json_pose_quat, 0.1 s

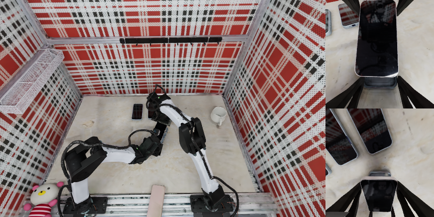R 440 -74 73, 19 -8 -98, -39 -92 0, 71. L 317 -28 23, 67 -28 -68, -39 -92 0, 71. Camera -119 -69 881, 64 -1 -77, -1 -100 0
{"right": {"position": [0.440, -0.074, 0.073], "rotation": [0.020, 0.975, -0.199, 0.101], "gripper": 0.071}, "left": {"position": [0.317, -0.028, 0.023], "rotation": [0.078, 0.899, -0.182, 0.390], "gripper": 0.071}}

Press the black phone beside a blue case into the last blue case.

{"right": {"position": [0.441, -0.073, 0.074], "rotation": [0.020, 0.974, -0.199, 0.103], "gripper": 0.060}, "left": {"position": [0.314, -0.028, 0.016], "rotation": [0.079, 0.905, -0.186, 0.376], "gripper": 0.070}}
